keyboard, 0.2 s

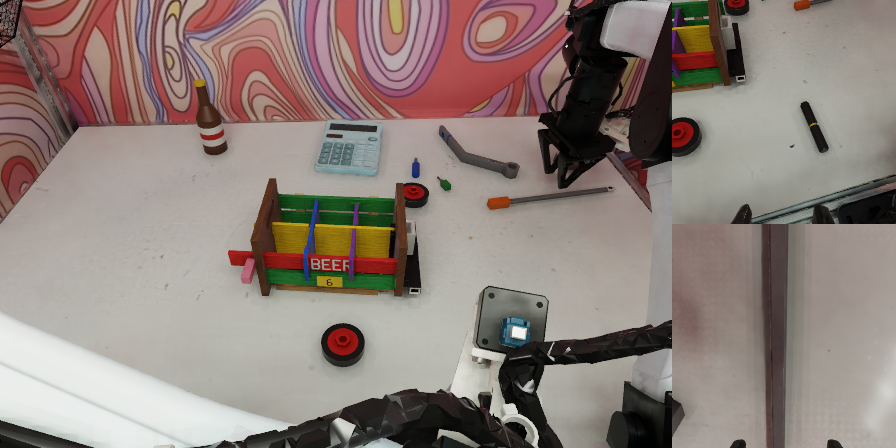R 351 437 584, 0 100 2, 18 2 -98, 35. L 90 311 142, 28 51 81, 95 -3 -30, 29. Camera 495, -2 68 74, 100 3 0

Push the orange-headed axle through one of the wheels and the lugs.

R> f9 w1
